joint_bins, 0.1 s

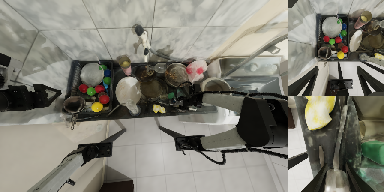R joints -7 111 45 -27 -19 -89, 260 -284 12, -2 34 -94, 99 -13 -7, 43. L joints 13 78 98 -83 7 12, 281 355 380, 46 -1 -89, 0 -100 1, 94. Camera 172 10 666, 27 -5 -96, -6 -100 3

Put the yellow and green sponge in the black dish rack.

128 128 128 128 128 128 119 128 128 128 128 128 128 255
